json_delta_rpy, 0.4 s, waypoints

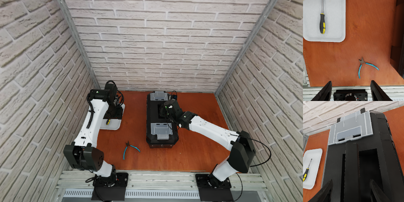R 380 -17 222, 76 26 -60, 1 -92 -38, 58. L 289 288 251, 17 0 -99, -1 -100 0, 59. Camera -104 79 884, 64 -1 -77, 1 -100 2

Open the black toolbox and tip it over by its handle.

{"right": {"position": {"x": 10.7, "y": 7.5, "z": -8.5}, "rotation": {"roll": 0.6, "pitch": -1.2, "yaw": 0.0}}, "left": {"position": {"x": 0.1, "y": 0.0, "z": 0.1}}}
